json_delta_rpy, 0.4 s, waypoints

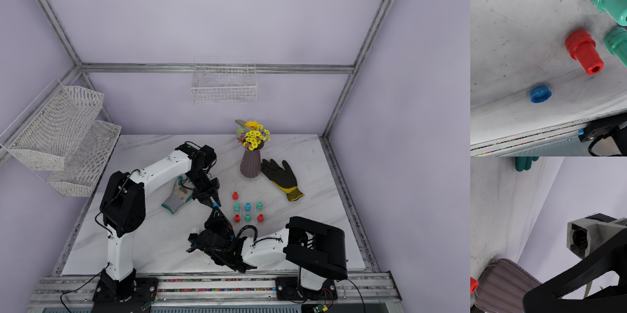R 228 3 121, 95 16 -27, 18 42 89, 17. L 256 8 117, -37 -44 -82, 26 -90 36, 24. Camera -128 -52 866, 64 -1 -77, -1 -100 1

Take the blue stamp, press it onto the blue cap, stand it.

{"right": {"position": {"x": -0.1, "y": 0.9, "z": 0.1}, "rotation": {"roll": 0.2, "pitch": 0.1, "yaw": 0.2}, "grip": 0.00}, "left": {"position": {"x": 1.5, "y": 0.6, "z": 1.1}, "rotation": {"roll": 0.0, "pitch": -0.5, "yaw": 0.0}, "grip": 0.40}}
